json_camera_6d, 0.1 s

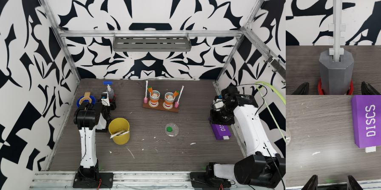R 380 144 779, 1 49 87, 99 9 -6, 40. L -238 19 1049, 4 -73 68, 100 3 -2, 69. Camera 883, 1 -64 -77
{"right": {"position": [0.380, 0.144, 0.779], "rotation": [0.108, -0.864, 0.491, 0.994, 0.091, -0.059], "gripper": 0.040}, "left": {"position": [-0.238, 0.019, 1.049], "rotation": [0.008, -0.683, -0.730, 0.999, 0.032, -0.019], "gripper": 0.069}}

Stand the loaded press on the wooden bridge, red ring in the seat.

{"right": {"position": [0.380, 0.144, 0.779], "rotation": [0.108, -0.864, 0.491, 0.994, 0.091, -0.060], "gripper": 0.040}, "left": {"position": [-0.240, 0.013, 1.077], "rotation": [0.011, -0.711, -0.703, 0.999, 0.033, -0.018], "gripper": 0.070}}
